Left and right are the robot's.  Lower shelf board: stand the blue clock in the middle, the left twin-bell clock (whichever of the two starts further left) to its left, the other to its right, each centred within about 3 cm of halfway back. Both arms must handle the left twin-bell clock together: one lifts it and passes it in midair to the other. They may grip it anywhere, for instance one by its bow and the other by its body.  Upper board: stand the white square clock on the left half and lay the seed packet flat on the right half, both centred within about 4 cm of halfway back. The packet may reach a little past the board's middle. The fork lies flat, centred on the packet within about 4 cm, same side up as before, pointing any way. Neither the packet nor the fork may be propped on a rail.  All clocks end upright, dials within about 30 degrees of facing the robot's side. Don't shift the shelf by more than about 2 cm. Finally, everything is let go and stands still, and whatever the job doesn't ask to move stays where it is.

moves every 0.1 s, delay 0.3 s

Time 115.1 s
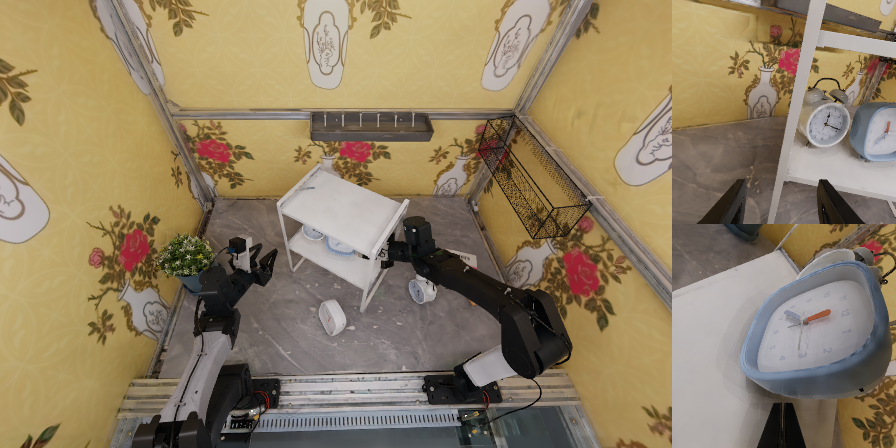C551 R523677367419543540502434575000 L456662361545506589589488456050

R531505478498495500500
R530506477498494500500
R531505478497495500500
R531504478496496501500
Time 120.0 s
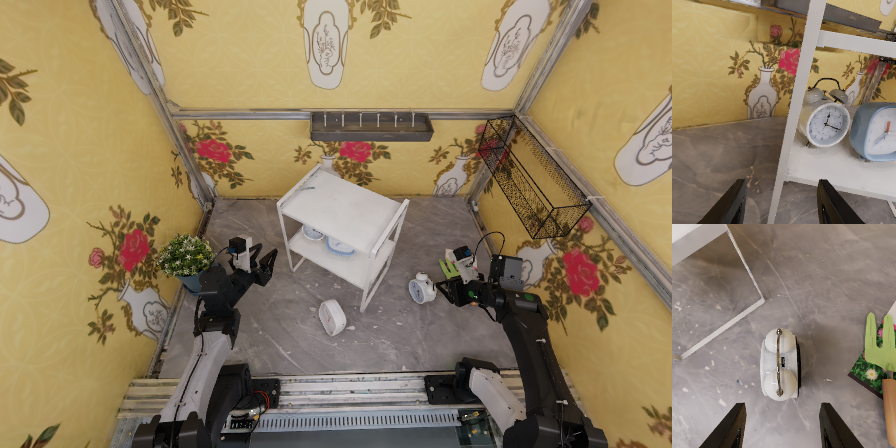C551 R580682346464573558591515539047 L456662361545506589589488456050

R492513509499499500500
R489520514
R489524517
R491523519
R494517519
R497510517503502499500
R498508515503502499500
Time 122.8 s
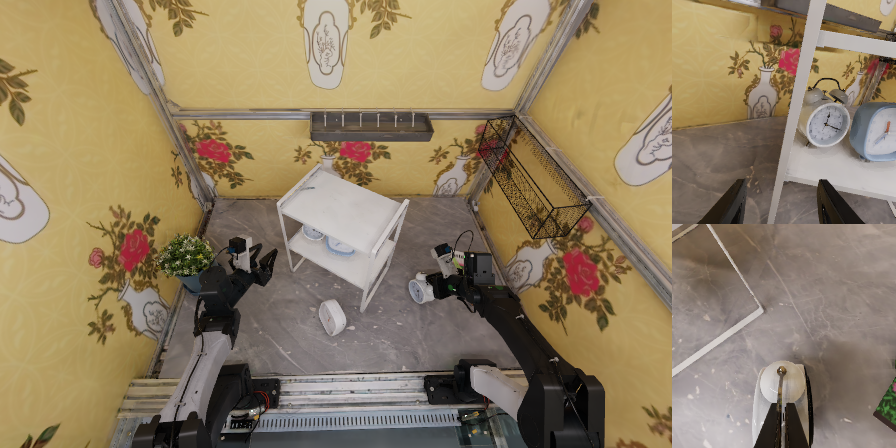C551 R573694356462573557591516539002 L456662361545506589589488456050

R492454529503491500498
R490464542503488500498
R488480543501486500498
R486490541500485500498
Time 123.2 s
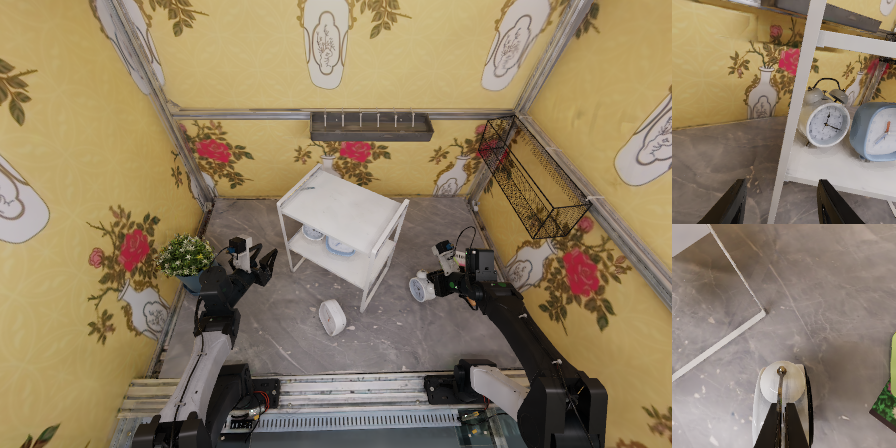C551 R573688358462573557590516540002 L456662361545506589589488456050

R488491531501487500498
R487487533504486501498
R485487535504485501498
R483488543504484502498
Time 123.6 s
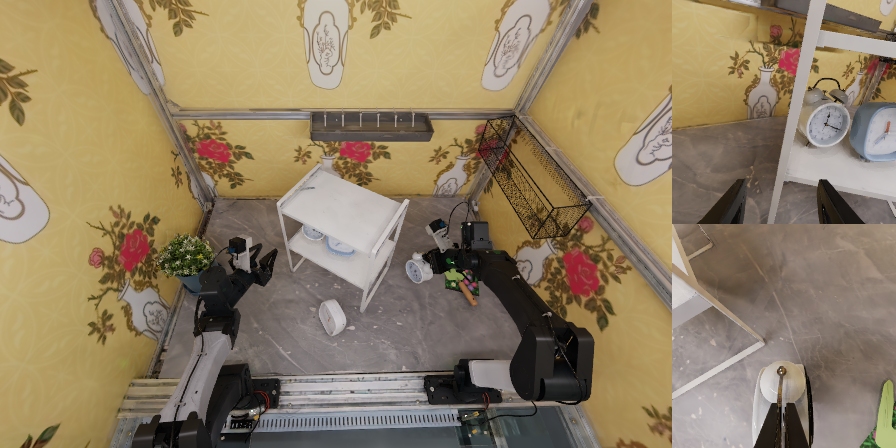C551 R571685372457574551586516549002 L456662361545506589589488456050

R484490534503486501498
R482493531503486502498
R480494531502485502498
R478496539502484503498
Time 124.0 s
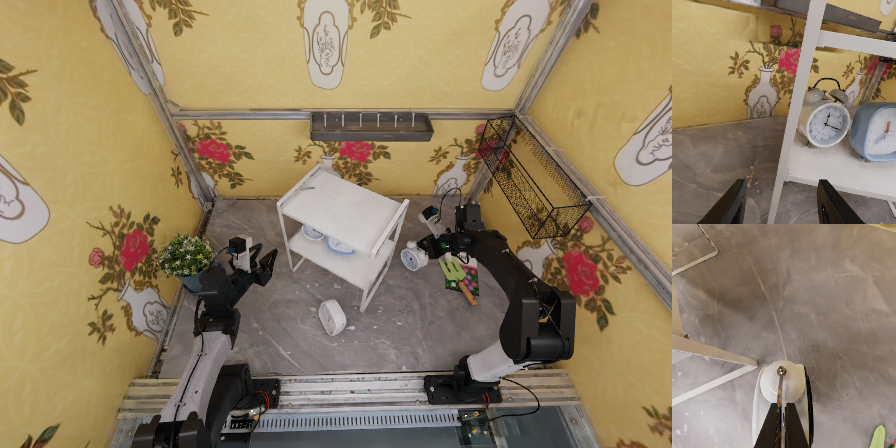C551 R568684384451574547580515559002 L456662361545506589589488456050

R481496531501486503498
R481503526502487503498
R482508520501488503498
R482510520502489503498
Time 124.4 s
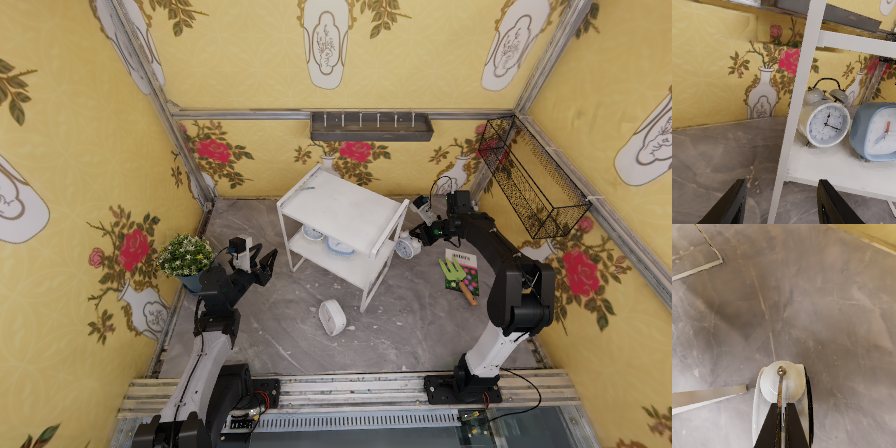C551 R564685395446573542572515568002 L456662361545506589589488456050

R486513512501492503498
R490511503500494502498
R492507500501495502498
R493504500501496503498
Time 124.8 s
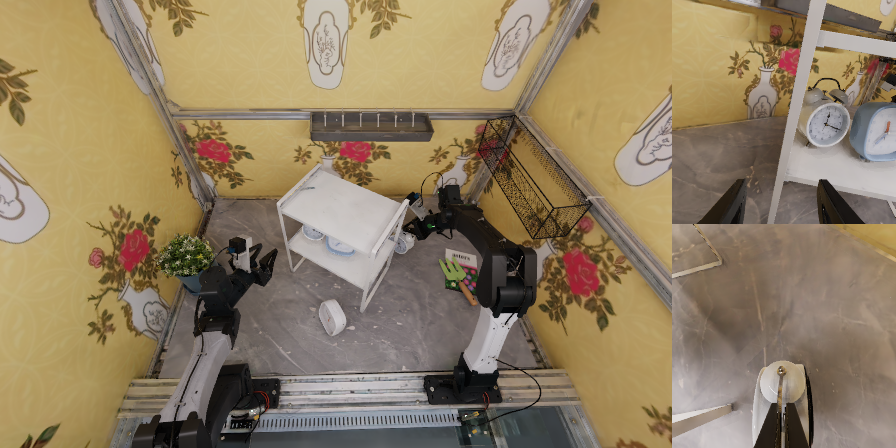C551 R561691402443573536566515573002 L456662361545506589589488456050

R493508499500497503498
R493510499500497503498
R494511499499497502498
R494511499499497502498
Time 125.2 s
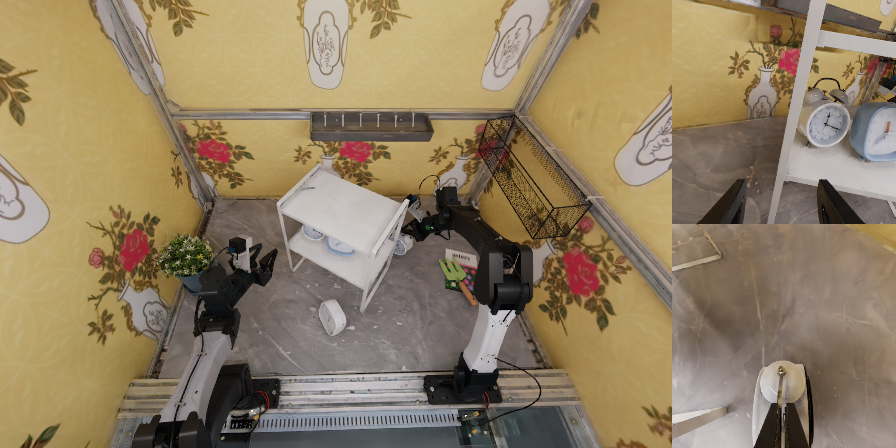C551 R560693403442573535565515575002 L456662361545506589589488456050

R497507498499498501498
R499504498499499500498
R499504498498499500540
R499504498498499500540
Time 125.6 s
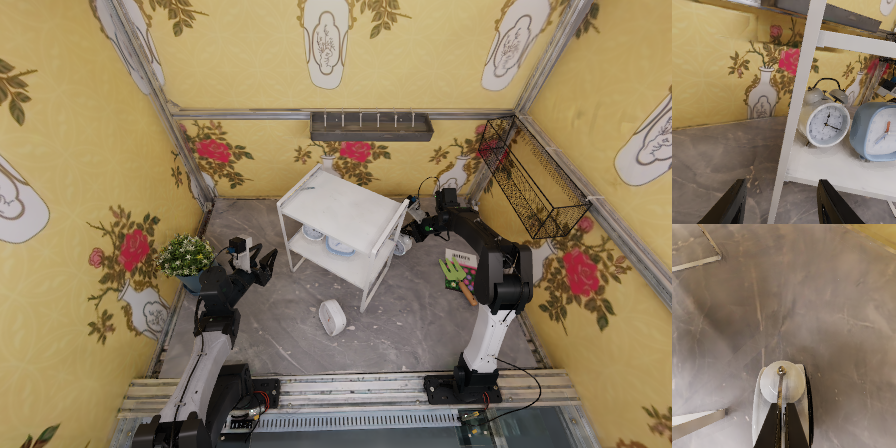C551 R560694403441572536564515575002 L456662361545506589589488456050

R499504498498499500531
R499504498498499500507
R499504498
R499504498
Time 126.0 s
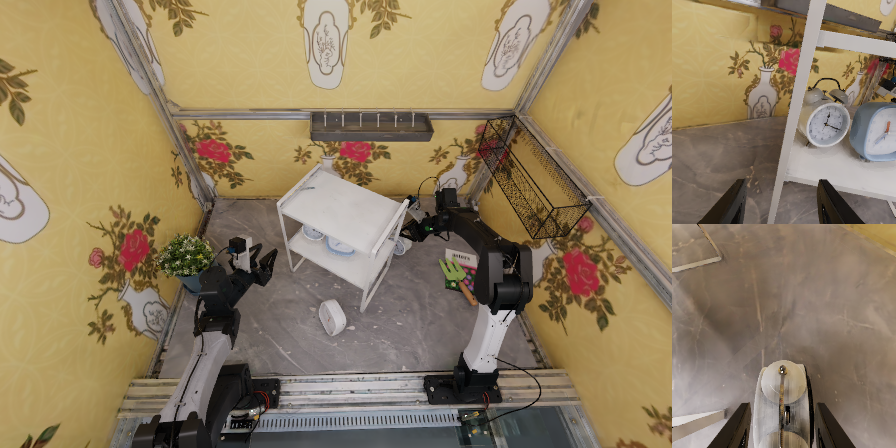C551 R560694403441572536564515575042 L456662361545506589589488456050

R499504498
R499503498
R499502499
hold
